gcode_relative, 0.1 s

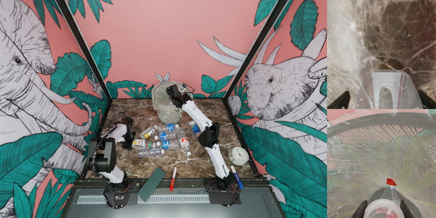R 564 -51 229, 80 -15 -58, -40 -86 -32, 39. L 264 293 33, -2 -2 -100, 99 -10 -2, 84. Camera -101 61 890, 63 -1 -78, -1 -100 0

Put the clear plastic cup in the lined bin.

T1 G91 G1 X-0.1 Y-0.5 Z-1.3 A-0.2 B0.2 C0.0 S36.5
T2 G91 G1 X-0.2 Y-0.2 Z-1.7 A0.0 B0.0 C0.0 S85.4
